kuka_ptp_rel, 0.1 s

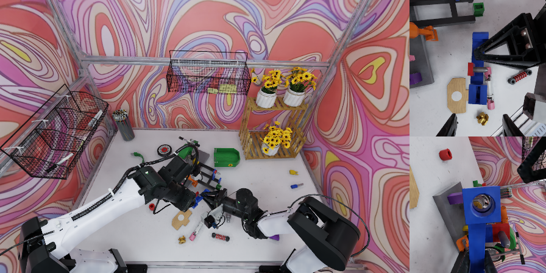R joints 42 92 21 58 -21 -81, 253 0 113, 44 88 -21, 31 7 95, 12. L joints -47 78 71 -57 6 -10, 207 62 177, 21 -38 -90, -63 -76 17, 44. Camera -90 15 818, 70 -1 -72, 0 -100 2

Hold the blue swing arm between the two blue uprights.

R: PTP_REL {A1 -0.43, A2 -0.17, A3 0.19, A4 -0.37, A5 -0.57, A6 -0.37}
R: GRIP(0.0)
L: PTP_REL {A1 0.08, A2 -0.04, A3 -0.11, A4 0.09, A5 0.02, A6 0.05}
L: GRIP(41.8)
